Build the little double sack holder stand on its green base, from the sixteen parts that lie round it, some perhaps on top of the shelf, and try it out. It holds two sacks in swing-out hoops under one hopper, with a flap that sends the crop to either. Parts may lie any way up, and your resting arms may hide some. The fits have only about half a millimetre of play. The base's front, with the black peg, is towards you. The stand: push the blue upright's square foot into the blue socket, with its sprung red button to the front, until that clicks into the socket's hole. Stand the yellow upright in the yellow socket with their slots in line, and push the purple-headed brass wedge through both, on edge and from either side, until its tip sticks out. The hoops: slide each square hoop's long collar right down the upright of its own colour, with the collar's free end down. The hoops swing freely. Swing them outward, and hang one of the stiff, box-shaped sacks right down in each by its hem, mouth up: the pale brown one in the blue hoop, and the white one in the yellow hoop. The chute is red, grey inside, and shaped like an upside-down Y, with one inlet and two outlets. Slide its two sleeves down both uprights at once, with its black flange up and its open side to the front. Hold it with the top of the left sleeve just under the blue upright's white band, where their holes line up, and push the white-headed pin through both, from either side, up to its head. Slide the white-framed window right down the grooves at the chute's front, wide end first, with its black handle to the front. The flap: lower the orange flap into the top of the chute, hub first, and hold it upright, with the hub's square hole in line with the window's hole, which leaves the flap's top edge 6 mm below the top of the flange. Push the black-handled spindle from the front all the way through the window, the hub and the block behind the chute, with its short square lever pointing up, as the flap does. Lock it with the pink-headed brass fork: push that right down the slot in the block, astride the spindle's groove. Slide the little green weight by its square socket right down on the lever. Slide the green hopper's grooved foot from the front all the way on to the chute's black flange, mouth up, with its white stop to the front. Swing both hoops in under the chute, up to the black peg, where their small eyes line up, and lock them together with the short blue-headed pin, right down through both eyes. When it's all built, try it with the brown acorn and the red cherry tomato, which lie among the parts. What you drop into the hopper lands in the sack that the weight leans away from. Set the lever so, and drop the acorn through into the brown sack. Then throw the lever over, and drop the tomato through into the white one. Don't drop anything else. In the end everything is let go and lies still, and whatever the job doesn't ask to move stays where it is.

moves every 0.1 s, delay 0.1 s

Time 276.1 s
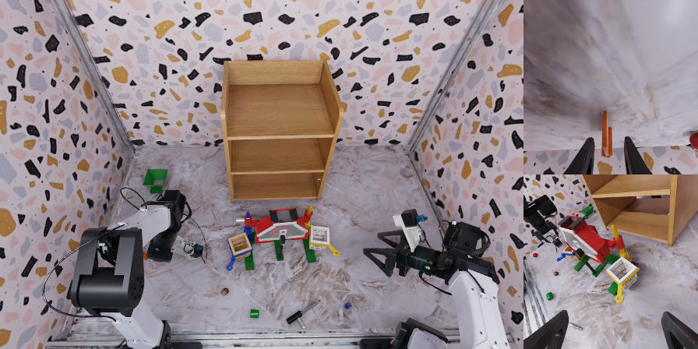C551 R573678337425540553566536566086 L424719345461592501498500400026

L496507504
L497503505
L498501506
L498501506
L498501505
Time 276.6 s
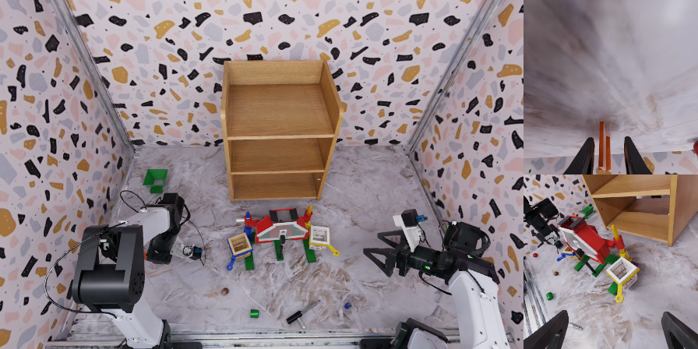C551 R573678337425540553566536566086 L424722345461592500498499400026

L498501505
L499500504
L499500503
L500500502500501500475
L500500501500500500475
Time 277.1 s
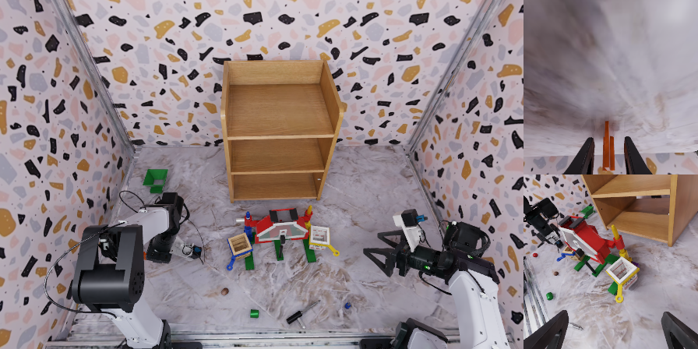C551 R573678337425540553566536566086 L423722346461592501498501400018

L500500501500500500491
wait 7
L500490501
L499481502500500502498
L500473500
L501469497501499502498
